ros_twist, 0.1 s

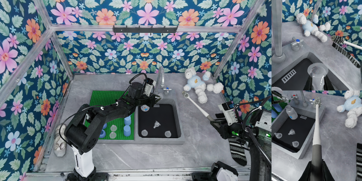R 205 -296 230, 67 33 -67, 38 -92 -7, 19. L 386 -54 185, 42 -84 -34, -72 -54 44, 18. Camera -116 86 856, 63 -2 -77, -1 -100 1

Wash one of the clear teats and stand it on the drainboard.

right_twist: {linear: {x: 0.024, y: -0.056, z: 0.003}, angular: {x: -0.17, y: -0.11, z: 0.02}}
right_gripper: {position: 0.000}
left_twist: {linear: {x: 0.000, y: 0.000, z: 0.000}, angular: {x: 0.00, y: 0.00, z: 0.00}}
left_gripper: {position: 0.006}
